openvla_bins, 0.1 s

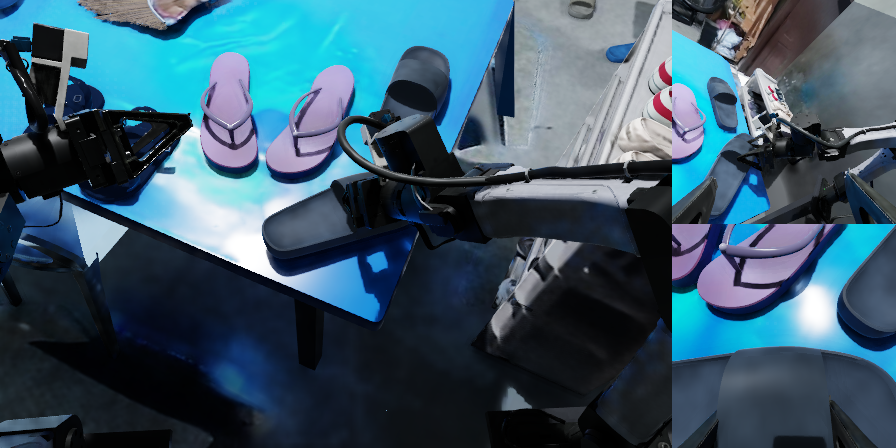R 49 -43 804, -38 -10 92, 90 -26 34, 67. L -170 -101 551, 85 -37 36, 45 19 -87, 91. Camera 729, 4 -50 -86

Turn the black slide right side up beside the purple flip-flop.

128 127 128 129 128 128 254 128 128 128 128 128 128 254
